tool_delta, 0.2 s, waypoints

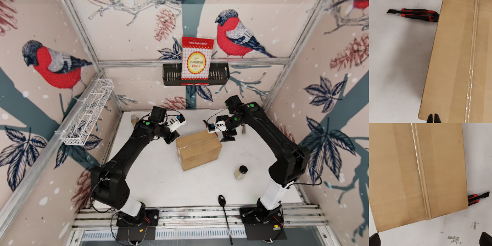R 185 657 481, -36 92 19, -20 -27 94, 92. L -44 654 461, 56 76 34, 52 0 -85, 0. Camera 874, -1 77 64, 100 1 0

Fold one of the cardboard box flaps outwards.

R507488503512496493500 L501501500499500500500
